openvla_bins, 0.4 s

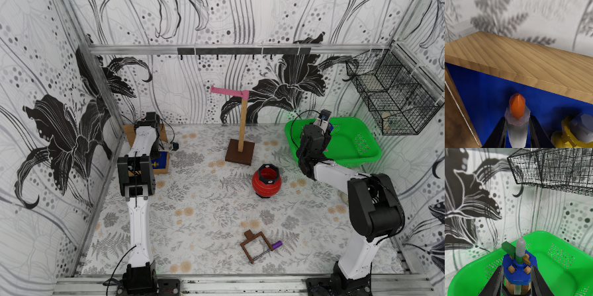R 383 -88 938, 57 -59 57, 82 44 -36, 32. L -324 33 1125, -25 45 85, 18 89 -42, 23. Camera 919, 0 -63 -78

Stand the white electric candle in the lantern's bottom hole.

128 128 128 128 128 128 90 130 122 115 123 129 127 48
